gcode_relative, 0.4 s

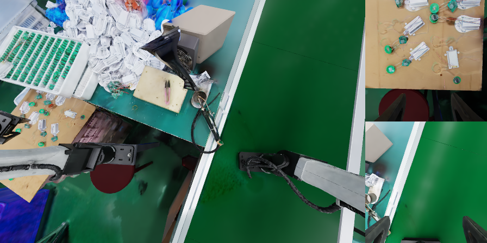R 276 -350 306, 44 3 -90, 0 -100 -3, 94. L 92 689 37, 14 34 -93, 91 -42 -1, 59. Camera 74 4 442, 17 3 -99, 5 -100 -2

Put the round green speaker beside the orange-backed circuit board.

T2 G91 G1 X0.2 Y-0.5 Z-1.5 A-0.4 B-0.3 C0.0 S60.2
